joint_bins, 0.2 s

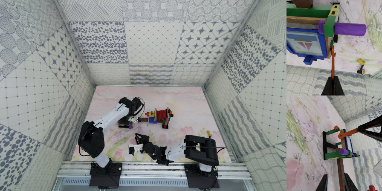R joints 77 108 39 49 33 -56, 184 112 96, 69 66 -30, 47 -11 87, 25. L joints -32 95 79 -79 -27 57, 279 220 152, 15 39 -91, -99 4 -14, 4. Camera -95 65 906, 62 1 -78, 1 -100 0

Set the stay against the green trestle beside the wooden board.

128 128 128 128 128 128 72 129 131 132 124 130 130 0
